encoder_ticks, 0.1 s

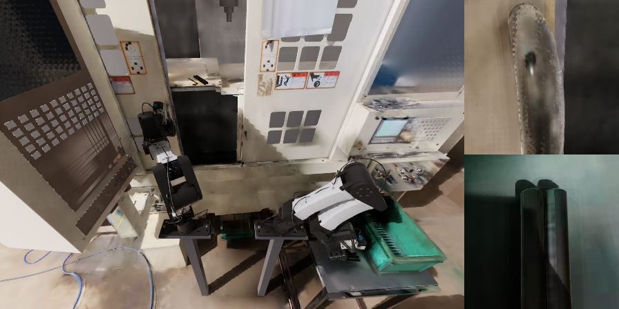R joints -102 125 11 62 -4 -4, -48 -467 41, -7 -61 -79, -99 12 -1, 46. L joints 31 58 44 8 35 4, 344 296 465, 99 -6 -9, -6 -100 0, 12. Camera -408 -1 869, 78 1 -62, 1 -100 0
883,3469,2170,2756,2004,2003,46,2405,2708,2554,2134,2443,2088,12

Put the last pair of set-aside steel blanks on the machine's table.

882,3481,2176,2763,2001,2001,46,2431,2717,2563,2131,2389,2080,0
